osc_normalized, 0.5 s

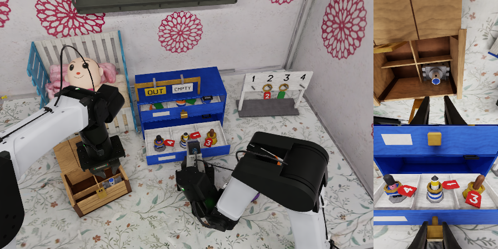R 347 -93 41, 95 -2 -30, -2 -100 0, 20. L 309 130 102, -2 0 -100, 25 -97 -1, 21. Camera -119 2 745, 65 -12 -76, -18 -98 0

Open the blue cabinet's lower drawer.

[0.002, 0.000, 0.000, 0.000, 0.000, 0.000, 0.81, 0.000, 0.000, 0.000, 0.000, 0.000, 0.000, 0.54]
